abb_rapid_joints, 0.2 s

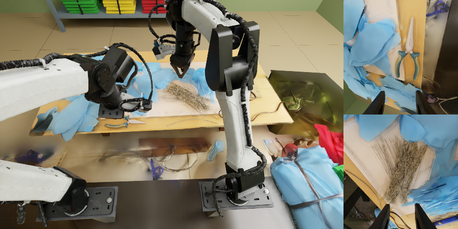R joints 18 132 129 -88 0 -49, 419 -100 133, -3 -1 -100, 91 -41 -2, 34. L joints -29 78 52 -48 -14 68, 265 131 114, 37 7 -93, -93 9 -36, 43. Camera -108 -19 586, 59 -5 -81, -6 -100 2
T_ROB_R: MoveAbsJ [17.6,132.0,129.1,-88.5,0.3,-48.6], vmax, fine, tool0;
T_ROB_R: g_MoveTo 34.0;
T_ROB_L: MoveAbsJ [-28.6,77.7,52.2,-47.6,-13.9,67.9], vmax, fine, tool0;
T_ROB_L: g_MoveTo 42.6;

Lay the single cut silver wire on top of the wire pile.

T_ROB_R: MoveAbsJ [17.3,130.9,130.4,-90.2,0.2,-49.3], vmax, fine, tool0;
T_ROB_R: g_MoveTo 34.2;
T_ROB_L: MoveAbsJ [-28.2,76.5,53.1,-49.4,-12.6,69.9], vmax, fine, tool0;
T_ROB_L: g_MoveTo 43.3;
